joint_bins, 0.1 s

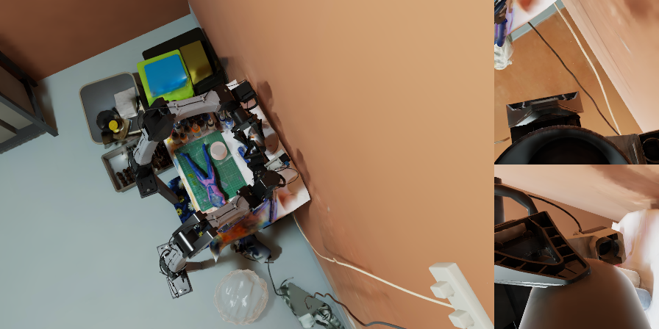R joints 17 117 77 19 -56 50, 458 80 190, 25 95 -20, 31 -28 -91, 92. L joints 7 120 99 -51 66 -75, 463 109 187, 23 -89 -38, 85 -1 53, 64. Camera 272 -289 1450, 10 25 -96, 93 -36 0

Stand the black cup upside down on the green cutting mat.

128 128 128 128 128 128 255 128 128 128 128 128 128 161
